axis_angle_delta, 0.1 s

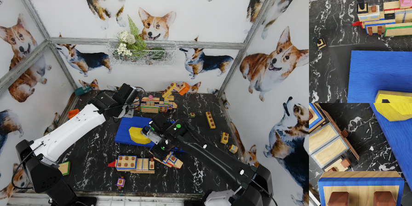R 207 -83 166, 10 22 -97, 82 -57 -5, 63. L 383 98 257, 66 8 -75, -5 -99 -14, 39. Camera -49 -51 803, 65 0 -76, 2 -100 2

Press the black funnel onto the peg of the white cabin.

right position: -2.6 -0.1 -3.3; rotation: -0.24 -0.04 0.97 30.2; gripper: 2.2
left position: 6.2 2.9 -4.0; rotation: -0.55 0.26 0.79 8.3; gripper: 3.9
